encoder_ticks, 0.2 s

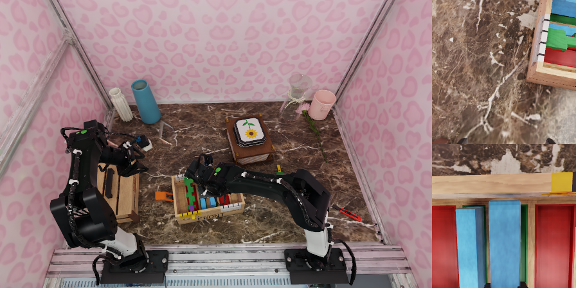R joints 62 112 84 -47 14 50, 234 52 81, 33 12 -94, 17 -98 -7, 17. L joints 18 89 77 -76 38 87, 292 290 185, 22 -57 -79, -94 -35 0, 54. Camera -136 20 940, 55 1 -83, -1 -100 -2
2749,3321,3007,1512,2211,2619,17,2255,3066,2919,1187,2478,3043,54

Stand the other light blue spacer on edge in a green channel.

2753,3341,2983,1527,2215,2623,0,2255,3066,2919,1186,2478,3043,55
